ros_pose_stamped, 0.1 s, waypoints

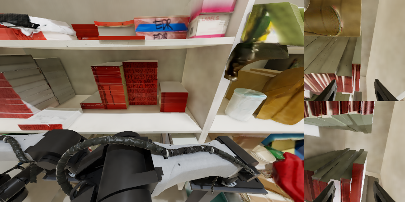R 82 60 241, 94 19 -27, 27 5 96, 60. L 119 512 288, 98 -15 -12, 12 -1 99, 60. Camera -138 -12 763, 87 4 -49, 5 -100 0
right_pose: {position: {x: 0.0824, y: 0.0599, z: 0.2406}, orientation: {x: 0.508, y: 0.614, z: 0.467, w: 0.382}}
right_gripper: {position: 0.0597}
left_pose: {position: {x: 0.1195, y: 0.5119, z: 0.2876}, orientation: {x: 0.564, y: 0.489, z: 0.430, w: 0.507}}
left_gripper: {position: 0.0598}

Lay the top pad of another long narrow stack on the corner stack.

right_pose: {position: {x: 0.0840, y: 0.0587, z: 0.2392}, orientation: {x: 0.511, y: 0.612, z: 0.465, w: 0.385}}
right_gripper: {position: 0.0603}
left_pose: {position: {x: 0.1192, y: 0.5114, z: 0.2871}, orientation: {x: 0.564, y: 0.489, z: 0.430, w: 0.508}}
left_gripper: {position: 0.0605}
